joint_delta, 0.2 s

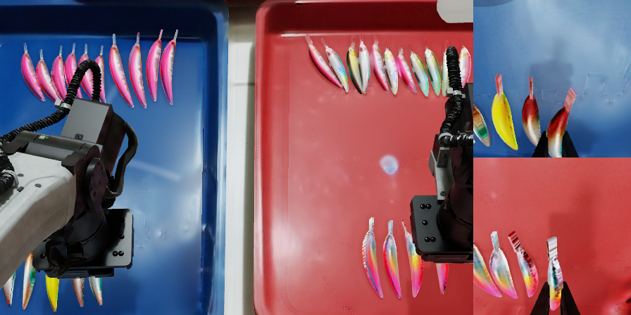R joints -2 105 67 -54 0 -2, 314 -242 33, -2 0 -100, -1 -100 0, 11. L joints -13 104 66 -53 0 -15, 301 161 28, -2 1 -100, 3 -100 -1, 13. Camera 10 3 859, 46 -1 -89, -1 -100 0

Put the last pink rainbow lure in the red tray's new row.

R497499491515498501494 L498505504505502498494
